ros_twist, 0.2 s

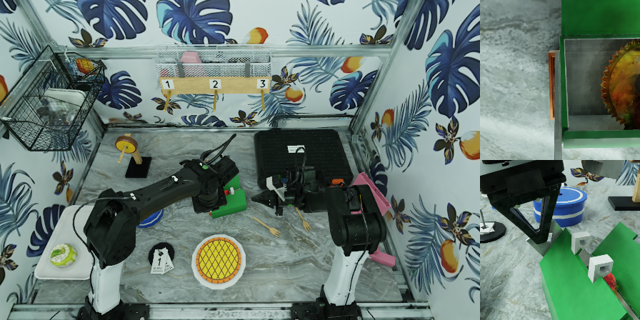R 339 -111 108, 3 99 -11, 100 -3 0, 0. L 319 42 92, 20 6 -98, 27 -96 -1, 3. Camera -127 -58 898, 63 0 -78, -1 -100 0

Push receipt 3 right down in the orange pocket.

right_twist: {linear: {x: 0.000, y: 0.000, z: 0.000}, angular: {x: 0.00, y: 0.00, z: 0.00}}
right_gripper: {position: 0.000}
left_twist: {linear: {x: -0.035, y: 0.014, z: 0.002}, angular: {x: -0.03, y: 0.42, z: -0.07}}
left_gripper: {position: 0.000}
